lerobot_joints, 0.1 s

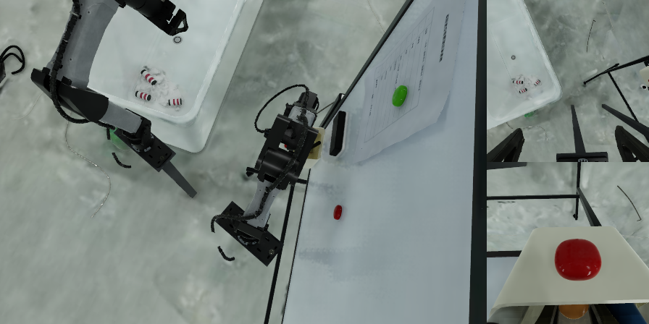R joints 15 117 65 -35 13 -103, 345 -173 961, 10 -20 -98, 88 47 0, 30. L joints 12 78 99 -84 6 12, 277 273 1308, 47 0 -88, -2 -100 -1, 93. Camera -48 -246 1976, 21 18 -96, 64 -77 0
{"right_j1.pos": 15.2, "right_j2.pos": 116.6, "right_j3.pos": 64.7, "right_j4.pos": -35.5, "right_j5.pos": 12.7, "right_j6.pos": -102.9, "right_grip.pos": 32, "left_j1.pos": 12.5, "left_j2.pos": 77.7, "left_j3.pos": 99.2, "left_j4.pos": -84.1, "left_j5.pos": 5.9, "left_j6.pos": 12.1, "left_grip.pos": 100}

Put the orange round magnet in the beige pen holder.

{"right_j1.pos": 15.7, "right_j2.pos": 118.5, "right_j3.pos": 65.0, "right_j4.pos": -34.5, "right_j5.pos": 13.7, "right_j6.pos": -101.7, "right_grip.pos": 0, "left_j1.pos": 12.5, "left_j2.pos": 77.7, "left_j3.pos": 99.2, "left_j4.pos": -84.1, "left_j5.pos": 5.9, "left_j6.pos": 12.1, "left_grip.pos": 100}
